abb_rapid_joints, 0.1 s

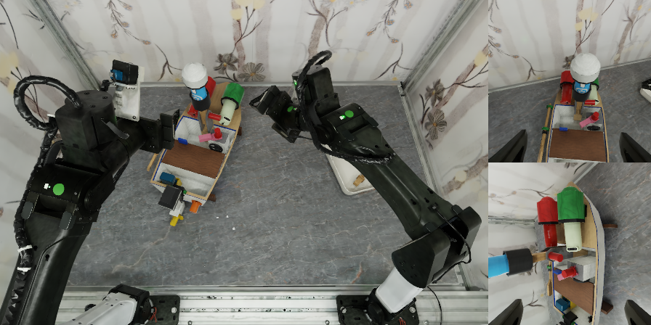R joints 30 103 105 -38 -12 62, 429 -17 264, 53 56 -64, -21 -64 -74, 89. L joints -15 70 88 -42 2 0, 353 213 389, 86 -25 -44, -29 -96 -2, 89. Camera 2 36 858, 45 0 -89, 0 -100 0
T_ROB_R: MoveAbsJ [29.7,103.4,104.8,-38.2,-12.4,61.9], vmax, fine, tool0;
T_ROB_R: g_MoveTo 88.6;
T_ROB_L: MoveAbsJ [-14.9,70.4,87.8,-42.5,2.0,-0.3], vmax, fine, tool0;
T_ROB_L: g_MoveTo 88.8;

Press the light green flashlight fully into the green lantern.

Stop;
